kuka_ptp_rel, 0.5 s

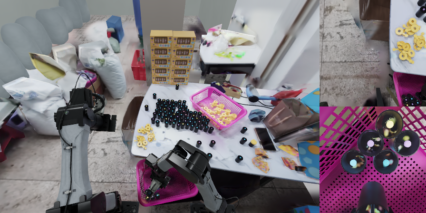R joints 54 123 52 -19 -12 -93, 147 34 -105, -17 12 -98, 55 84 1, 27. L joints 14 76 99 -83 7 12, 276 276 318, 50 1 -87, 0 -100 0, 92. Camera -96 19 846, 68 2 -74, 3 -100 0

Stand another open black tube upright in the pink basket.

R: PTP_REL {A1 0.57, A2 5.41, A3 -0.04, A4 5.16, A5 0.01, A6 0.47}
R: GRIP(16.5)
